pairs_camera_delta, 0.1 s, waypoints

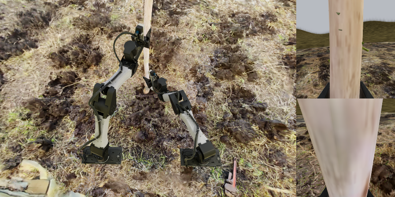R -17 -175 1282, -68 -61 41, 74 -58 35, 34. L -9 -382 898, 40 -90 16, 91 38 -14, 37. Camera 1170, -1 -49 -87

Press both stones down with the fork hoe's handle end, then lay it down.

R: position x=+22 y=-2 z=+0 rotation rx=+0.7 ry=+1.5 rz=-0.3 grip=-34 | L: position x=+15 y=-7 z=-19 rotation rx=+2.5 ry=+1.0 rz=-0.9 grip=-37
